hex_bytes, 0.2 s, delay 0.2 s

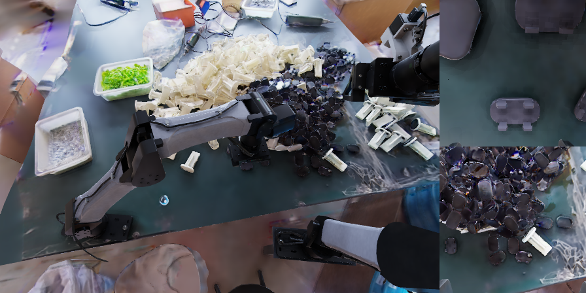R 303 317 292, 5 90 44, 99 0 -12, 92. L 63 573 263, -1 100 -1, 98 1 18, 66. Camera 622, -4 87 48, 100 4 0

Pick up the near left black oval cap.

8008008008008008000007FE80D82A80080080048D
